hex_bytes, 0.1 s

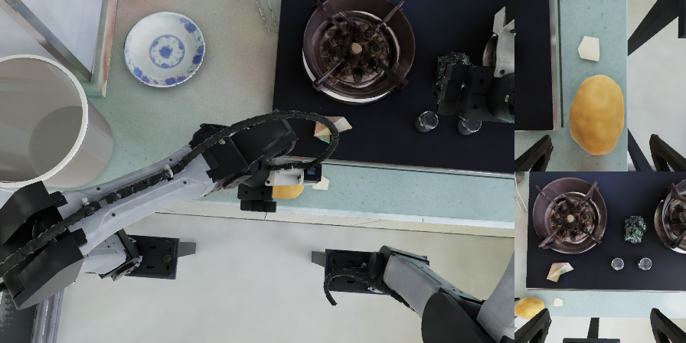R 307 518 213, 1 89 46, 100 2 -7, 93. L 31 742 116, 38 92 -4, -8 -1 -100, 93. Camera 816, 0 98 18, 100 0 0

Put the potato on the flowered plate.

80080080080080080000080280683B8008047F6000
